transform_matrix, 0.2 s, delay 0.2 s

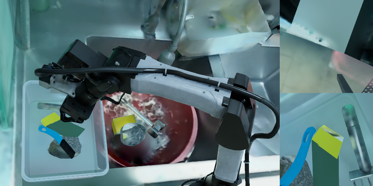R 342 2 438, 13 30 -94, 68 -72 -14, 53. L 270 478 621, 44 -2 -90, 1 -100 3, 92. Camera 75 193 1175, 28 -45 -85, -46 -84 29
right matrix: 0.724 0.677 0.134 0.342 0.620 -0.723 0.304 0.002 0.303 -0.136 -0.943 0.438; gripper: 0.053
left matrix: 0.900 0.010 0.436 0.270 0.021 -1.000 -0.020 0.478 0.436 0.027 -0.900 0.621; gripper: 0.092

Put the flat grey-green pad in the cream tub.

right matrix: 0.734 0.662 0.152 0.338 0.624 -0.745 0.235 0.010 0.269 -0.077 -0.960 0.378; gripper: 0.054
left matrix: 0.899 0.009 0.437 0.270 0.020 -1.000 -0.020 0.478 0.437 0.026 -0.899 0.621
